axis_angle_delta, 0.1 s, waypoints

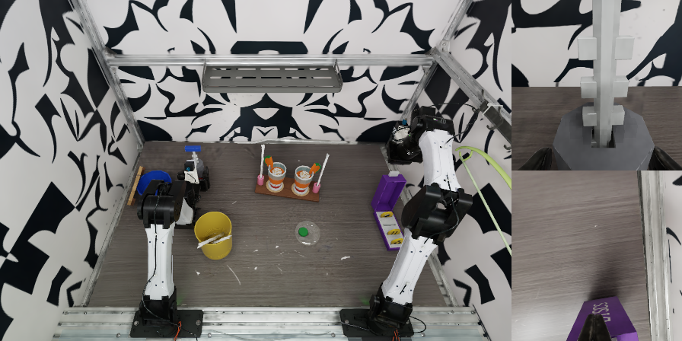R 463 -435 194, 34 -4 -94, -12 -99 0, 0. L 544 281 53, 100 -4 -5, -4 -100 0, 71. Camera -151 59 883, 64 -1 -77, -1 -100 1

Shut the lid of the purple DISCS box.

right position: 0.9 -0.2 -1.6; rotation: -0.45 -0.36 0.82 0.5
left position: -0.9 0.1 -0.1; rotation: -0.01 0.98 0.20 1.8; gripper: 7.2
